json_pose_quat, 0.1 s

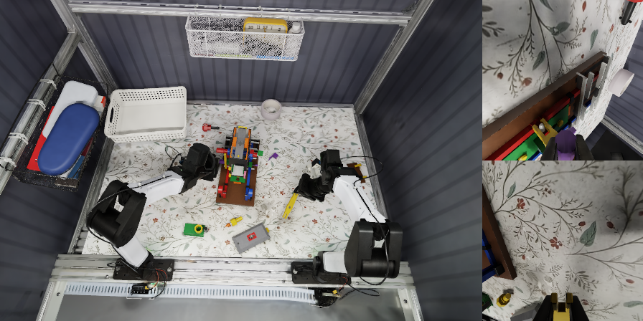R 269 -237 82, 17 41 -90, -27 -86 -44, 15. L 392 73 76, 63 -39 -67, 71 -7 71, 16. Camera -100 -15 981, 48 -1 -88, 2 -100 2
{"right": {"position": [0.269, -0.237, 0.082], "rotation": [0.221, -0.962, 0.153, -0.052], "gripper": 0.015}, "left": {"position": [0.392, 0.073, 0.076], "rotation": [0.382, 0.720, 0.563, 0.139], "gripper": 0.016}}

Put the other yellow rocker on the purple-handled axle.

{"right": {"position": [0.283, -0.225, 0.104], "rotation": [0.267, -0.955, 0.039, -0.123], "gripper": 0.008}, "left": {"gripper": 0.000}}
